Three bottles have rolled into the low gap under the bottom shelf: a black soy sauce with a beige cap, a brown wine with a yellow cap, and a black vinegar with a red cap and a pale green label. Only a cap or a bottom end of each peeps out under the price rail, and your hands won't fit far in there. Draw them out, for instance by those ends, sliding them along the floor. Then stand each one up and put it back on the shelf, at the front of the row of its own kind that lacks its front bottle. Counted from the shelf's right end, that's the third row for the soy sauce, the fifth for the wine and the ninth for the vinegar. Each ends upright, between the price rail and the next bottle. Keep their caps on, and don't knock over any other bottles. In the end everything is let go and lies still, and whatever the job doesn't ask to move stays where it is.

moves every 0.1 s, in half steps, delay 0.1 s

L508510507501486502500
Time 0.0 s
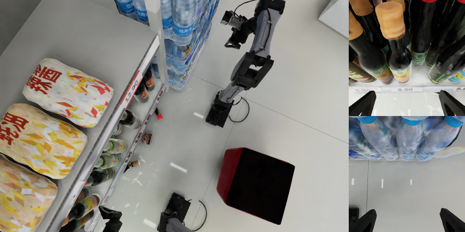C579 R568692385459589523541495591092 L428667189424552538546502589092

L517520514503470505500
L525532529503470505500
L526516527507466512500
L517506523509466516500
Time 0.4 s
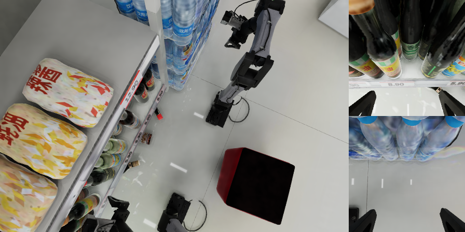C579 R568692385459589523541495591092 L435675197425556536545502589092

L514510526509466513500
L514514529511466512500
L516516534513466511500
L521524543513466511500
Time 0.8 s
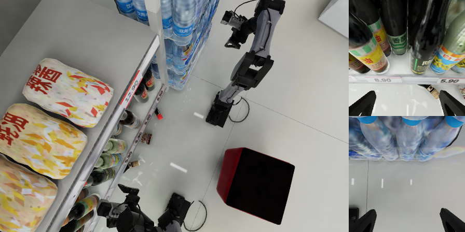C579 R568692385459589523541495591092 L443681207423555534542502591092

L527530554513466511500
L534544566509470509500
L540550569508472510500
L545544569507474512500
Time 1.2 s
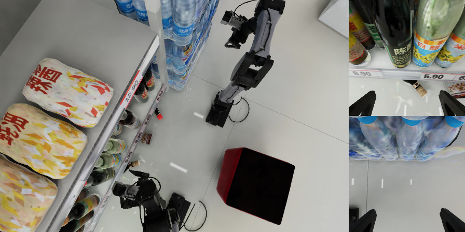C579 R568692385459589523541495591092 L452690221423555531539503592092

L547540570507474512500
L548538572505476513500
L548528576508478514500
L550524582510480515500
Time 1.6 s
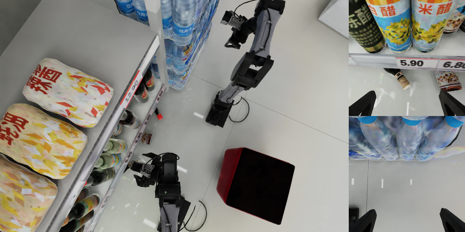C579 R568692385459589523541495591092 L463703236421556525536508593092

L551530584508482514500
L550538587506486515500
L550542591506488515500
L535542581508492511500
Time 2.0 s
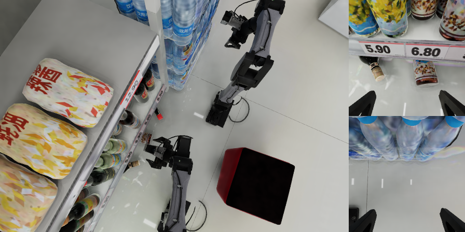C579 R568692385459589523541495591092 L472712251420555523532508594092

L522540570514494508500
L499536544515496506500
L487536534515496503500
L478538519511496503500
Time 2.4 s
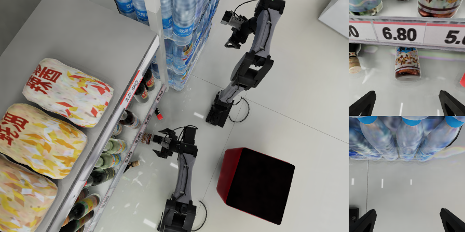C579 R568692385459589523541495591092 L477721262420555525531502595092

L471552497500496504500
L471544489492496507500
L479528491491498505500
L486512496494500506500
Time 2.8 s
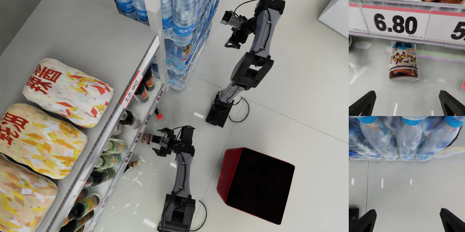C579 R568692385459589523541495591092 L475727262420555525529499596092

L487508493492500507500
L488508491490498508500
L487508489490498508500
L487508489490498508500
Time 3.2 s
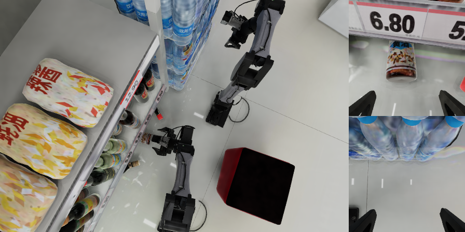C579 R568692385459589523541495591092 L475727263420555526529498596092

L487506489490498508500
L487508489490498508500
L487508489490498508500
L487508489490498508500
L487506489490498508500
L487506489490498508500
L487504489492498507500
L488504491492498507500
L488504491492498507500
L488502491492498507500
L488502491492498507500
L488502491492498507500
L486502492492498507500
L488502491492498507500
L488500491494498506500
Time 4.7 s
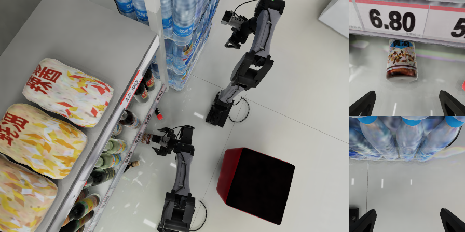C579 R568692385459589523541495591092 L475728263420555525529499596092

L491500491494500506500
L491498491494500506500
L491498491494500506500
L474510507498500505500
L460522522503502505500
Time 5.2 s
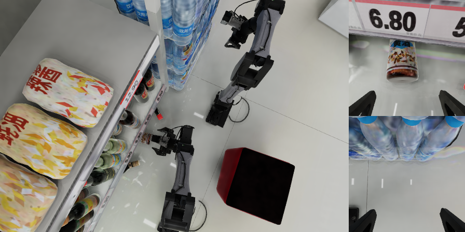C579 R568692385459589523541495591092 L474728263420555525529500596092

L444534522503502505500
L439540517501502506500
L442544507496500505500
L445546503495500503500
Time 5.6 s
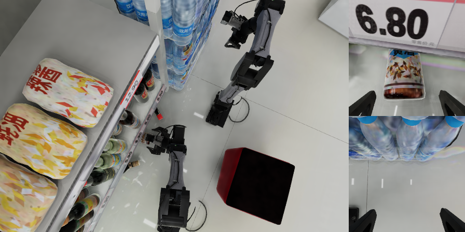C579 R568692385459589523541495591092 L465734264419553523527500596092

L464532501495500503460
L481518503496502502460
L497504506500504500479
L497502504500502500494
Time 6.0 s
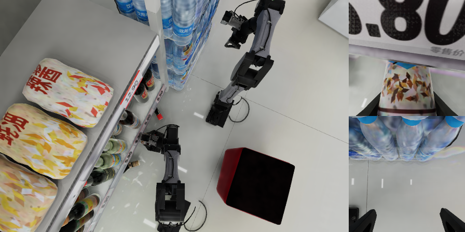C579 R568692385459589523541495591092 L460738263418553521527503596059

L497502504500502500493
L497502504501502502493
L497502504
L499502503
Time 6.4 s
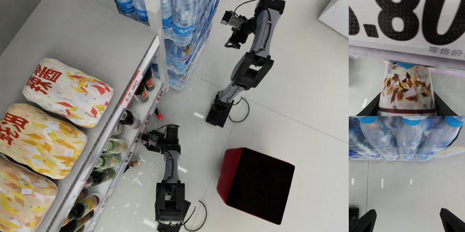C579 R568692385459589523541495591092 L460738264418553521527503596059

L499502503
L499502503
L528508480496496497490
L557512455493492495490
L595506457492496486504
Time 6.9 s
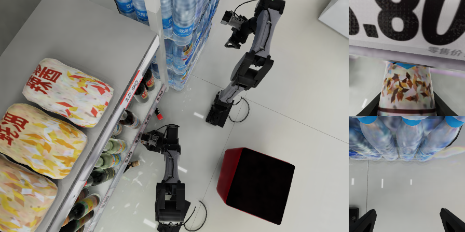C579 R568692385459589523541495591092 L461738263418553521525501597059

L627502462489506476500
L636502453486516467490
L633504439484522459490
L617502422481526458504
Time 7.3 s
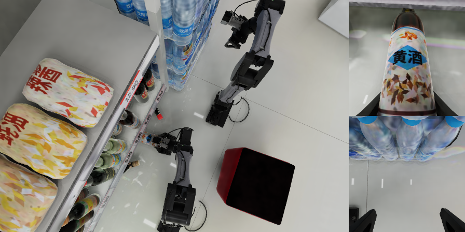C579 R568692385459589523541495591092 L480738259424560526534502594059

L604504411480530459500
L589502408477534462490
L581498410476538468490
L575498409475540471504
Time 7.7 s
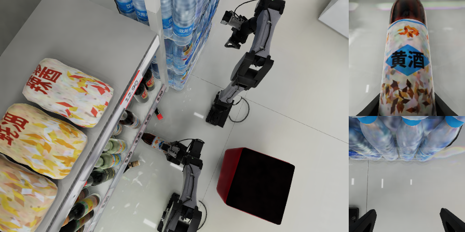C579 R568692385459589523541495591092 L494738247440573533549501587059

L572500406473542471500
L566500400471542472490
L560498397472542474490
L556498390469538473504
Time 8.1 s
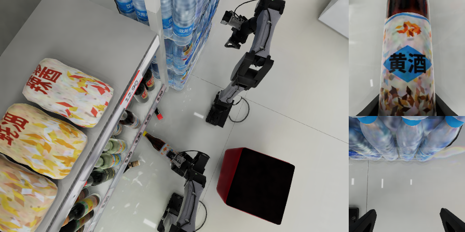C579 R568692385459589523541495591092 L503738235457583536565501576059

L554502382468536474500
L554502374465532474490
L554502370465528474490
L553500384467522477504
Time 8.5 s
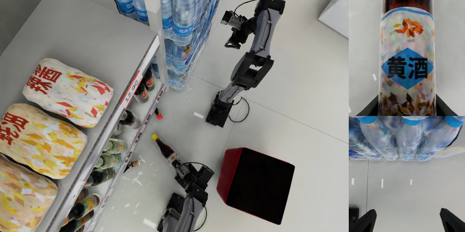C579 R568692385460589523541495591092 L511737222473590534577499564059

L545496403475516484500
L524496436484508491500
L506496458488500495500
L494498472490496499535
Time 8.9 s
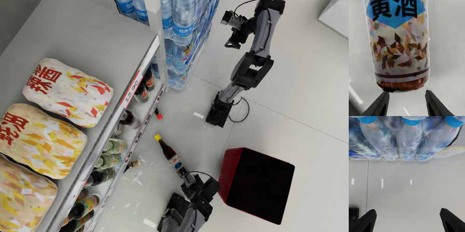C579 R568692385460589523541495591092 L519737210485595528584498554053

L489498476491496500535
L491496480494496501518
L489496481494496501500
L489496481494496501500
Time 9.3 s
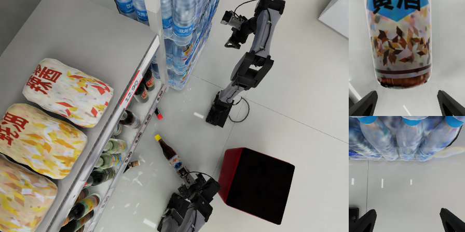C579 R568692385460589523541495591092 L520737209485595527584498554087

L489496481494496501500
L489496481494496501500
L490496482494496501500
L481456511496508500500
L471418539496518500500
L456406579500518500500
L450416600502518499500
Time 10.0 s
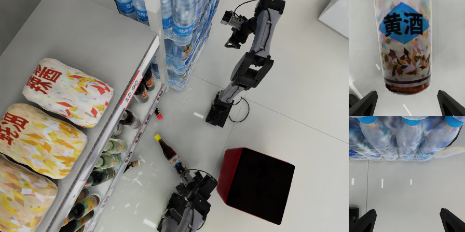C579 R568692385460589523541495591092 L516732214485595527583497555087

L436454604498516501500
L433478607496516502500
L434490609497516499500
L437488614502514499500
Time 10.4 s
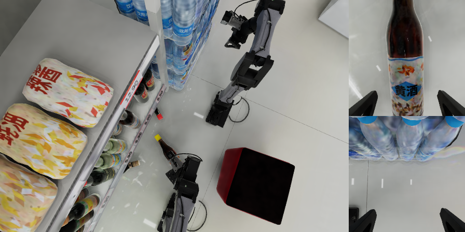C579 R568692385460589523541495591092 L503726231483596524583500556087

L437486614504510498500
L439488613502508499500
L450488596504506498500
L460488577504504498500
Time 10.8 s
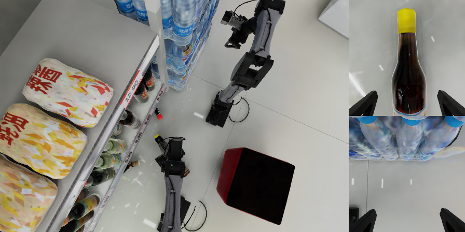C579 R568692385460589523541495591092 L491728247482596521582503557087

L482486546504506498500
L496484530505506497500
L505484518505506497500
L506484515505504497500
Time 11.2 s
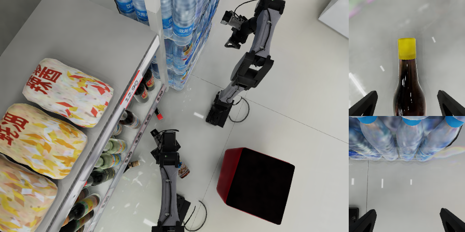C579 R568692385460589523541495591092 L487728252482596520583504556087

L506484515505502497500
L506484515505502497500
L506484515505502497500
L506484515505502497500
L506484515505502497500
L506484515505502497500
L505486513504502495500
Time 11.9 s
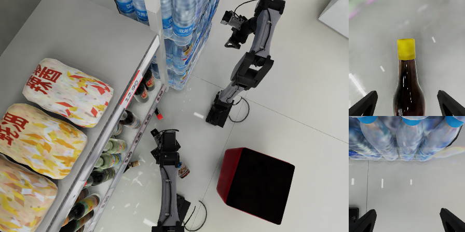C579 R568692385460589523541495591092 L487727253482596521583503556087

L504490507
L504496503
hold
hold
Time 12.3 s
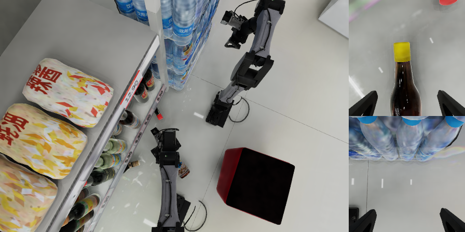C579 R568692385460589523541495591092 L487726254483596523583501555087

hold
L493518508502498499472
L488538516504498500472
L482554517502496499485
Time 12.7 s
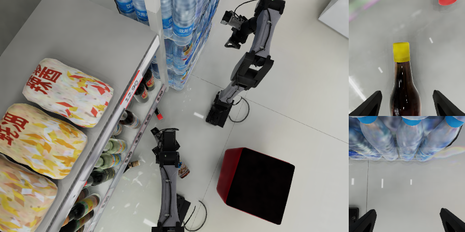C579 R568692385460589523541495591092 L487727255483596523583501556067

L481566511500494500500
L482570496495494498500
L483570489493494499500
L487550489495496498460
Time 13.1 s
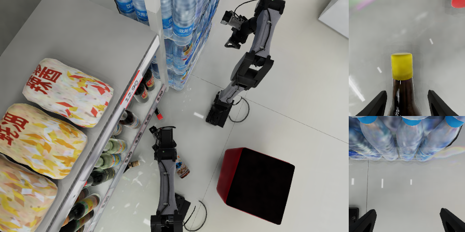C579 R568692385460589523541495591092 L484736257483596522581501558060

L492532490497498499460
L497520490498498501460
L499518489498500501465
L499518489498500501465
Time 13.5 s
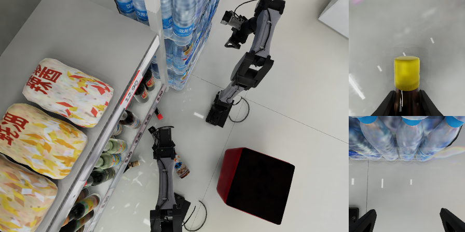C579 R568692385460589523541495591092 L483738257483596521581502559035

L499518489498498501465
L499518489
L499518489
L499518489
L499518489
L505498484503496501490
L511476478508494502490
L523476462508494502490
L528474448506492503490
L535478447506496503490
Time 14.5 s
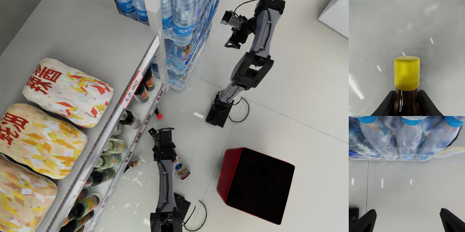C579 R568692385460589523541495591092 L485737254483596521581501559035

L532482450507496505490
L522494454503496505490
L516506459503496505490
L506502474503494505490
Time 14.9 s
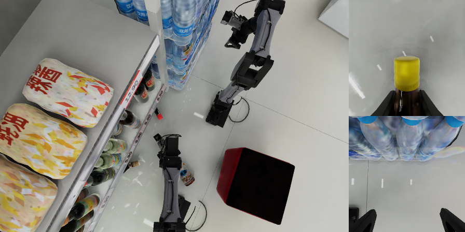C579 R568692385460589523541495591092 L491737248484596521582501558035

L500502479503494505490
L499502482500494504531
L499502482500494504531
L499502482500494504528
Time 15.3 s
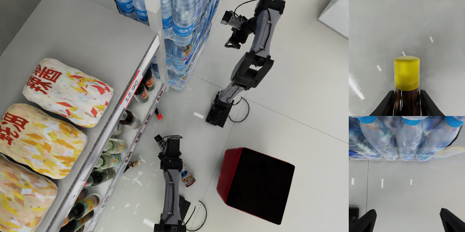C579 R568692385460589523541495591092 L491737247484596522581501558064

L497502481500494504500
L497502481500496504500
L497500486500496504500
L497496490503496505500
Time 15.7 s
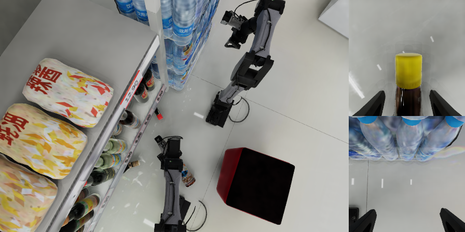C579 R568692385460589523541495591092 L491738246483596521581501559065

L495496491503496505500
L495496491
L488478495499500503500
L481462499495502503500
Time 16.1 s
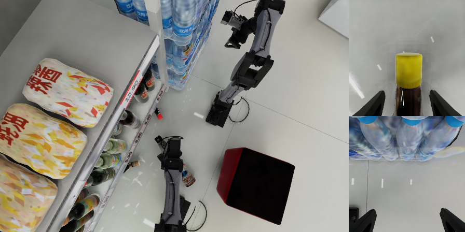C579 R568692385460589523541495591092 L491738246483596521581501559065

L478448510
L475442521
L475444525500500500500
L477450524500500500500
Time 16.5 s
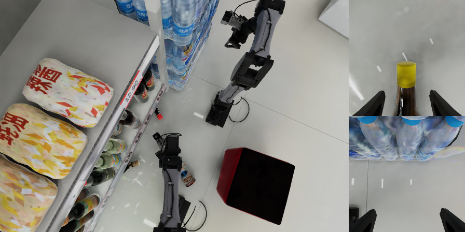C579 R568692385460589523541495591092 L489731250482596523581501559065

L484470513
L492490502493502499500
L496506489490502499500
L498508488490502499500
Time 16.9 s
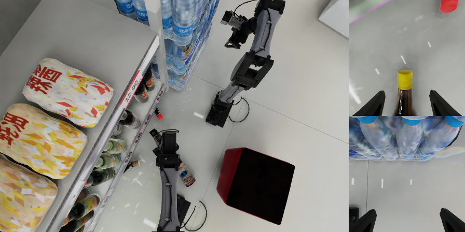C579 R568692385460589523541495591092 L487725254482595525580500560065

L498506492493502499500
L497504495
L497504495
L497504495
L497504495
L497504495
L497504495
L498504496
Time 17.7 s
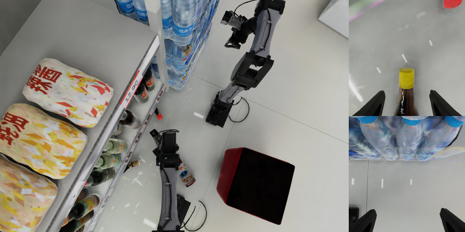C579 R568692385460589523541495591092 L487726253482595524581501559065

hold
hold
hold
hold
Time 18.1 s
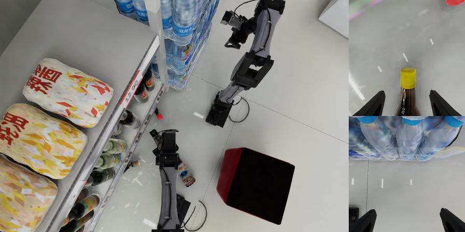C579 R568692385460589523541495591092 L487726253482596522581501559065

L497520511504502498500
L495542521506502499500
L494558522506502499500
L496566518506504499500
L495566507502502499500
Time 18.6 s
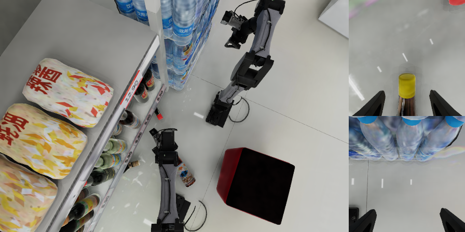C579 R568692385460589523541495591092 L486732254483596522581501558065

L494564501499502498500
L496546500500500500460
L497530499502500499460
L501516502504500500460
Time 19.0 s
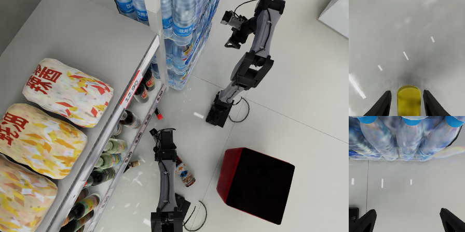C579 R568692385460589523541495591092 L485739255484597520581502558030

L500514500504500500470
L500514500504500500471
L500512500504500500471
L500512500
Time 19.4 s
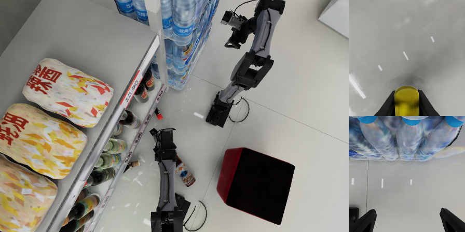C579 R568692385460589523541495591092 L485739255484597520582502558030

L500514500
L500514500
L500512500
L500512500
L500512500
L492480514517498511490
L482448526531496519490
L479414532545494528490
L475380539556492536490
L474350544563490541490
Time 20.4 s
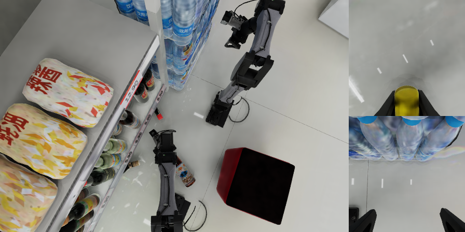C579 R568692385460589523541495591092 L484735254478594527581502558030

L475336546570488541490
L472334540572486540490
L472336531572484540490
L471334527572482540490
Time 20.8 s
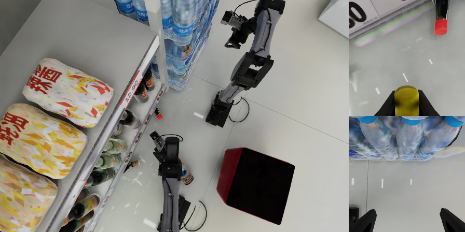C579 R568692385460589523541495591092 L482718257464580548581501558030

L472328524574482539490
L472324520577482540490
L470322516579480541490
L469322510581480540490
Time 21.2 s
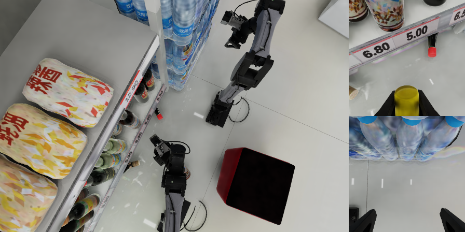C579 R568692385460589523541495591092 L481703257452561562580501560030

L472320506582478537490
L472326499580478534490
L474330494581478531490
L474340487580478529490
